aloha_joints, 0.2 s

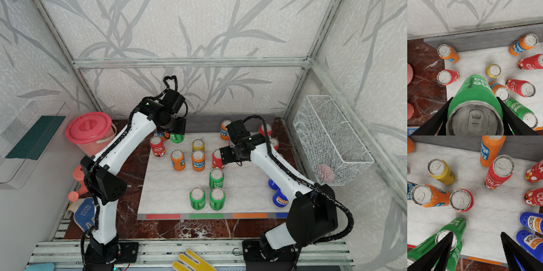R joints 23 85 72 -52 6 11, 332 -183 185, 43 8 -90, 17 -98 0, 80. L joints -34 119 130 -74 -14 -24, 426 66 263, 51 -6 -86, -12 -99 1, 65. Camera -130 -57 877, 64 0 -77, -1 -100 -1
[-0.592, 2.079, 2.273, -1.283, -0.237, -0.415, 0.69, 0.403, 1.481, 1.257, -0.902, 0.100, 0.199, 0.84]

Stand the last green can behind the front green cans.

[-0.639, 2.037, 2.277, -1.327, -0.217, -0.402, 0.53, 0.276, 1.502, 1.282, -0.927, 0.060, 0.114, 0.85]
